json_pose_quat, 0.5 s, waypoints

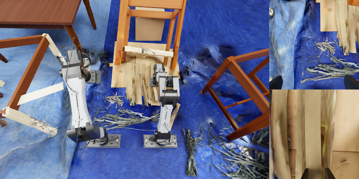R 438 -171 75, 34 4 -94, 5 -100 -2, 26. L 276 228 398, 47 1 -88, 1 -100 0, 92. Camera -180 -21 1079, 49 1 -87, 1 -100 0
{"right": {"position": [0.438, -0.171, 0.075], "rotation": [0.015, -0.984, -0.022, -0.174], "gripper": 0.026}, "left": {"position": [0.276, 0.228, 0.398], "rotation": [0.004, -0.970, -0.006, -0.241], "gripper": 0.092}}

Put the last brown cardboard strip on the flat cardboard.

{"right": {"position": [0.439, -0.175, 0.054], "rotation": [0.007, -0.986, -0.008, -0.167], "gripper": 0.040}, "left": {"rotation": [0.003, -0.970, -0.006, -0.242]}}
